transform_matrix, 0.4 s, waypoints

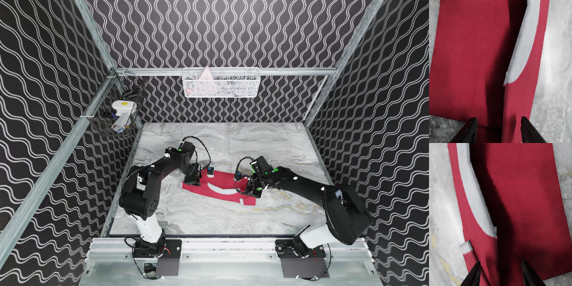R 247 -100 60, 15 38 -91, 93 -38 0, 42. L 296 137 61, -2 -41 -91, -100 6 0, 42. Camera -120 58 895, 62 0 -78, 0 -100 0
right matrix: 0.344 0.927 0.151 0.247 0.847 -0.375 0.376 -0.100 0.405 -0.001 -0.914 0.060; gripper: 0.042
left matrix: -0.054 -0.998 -0.023 0.296 -0.910 0.058 -0.410 0.137 0.410 -0.001 -0.912 0.061; gripper: 0.042

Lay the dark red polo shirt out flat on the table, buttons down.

right matrix: 0.346 0.927 0.144 0.246 0.850 -0.375 0.371 -0.100 0.398 -0.006 -0.917 0.060
left matrix: -0.047 -0.998 -0.039 0.295 -0.908 0.059 -0.414 0.138 0.416 0.016 -0.909 0.061
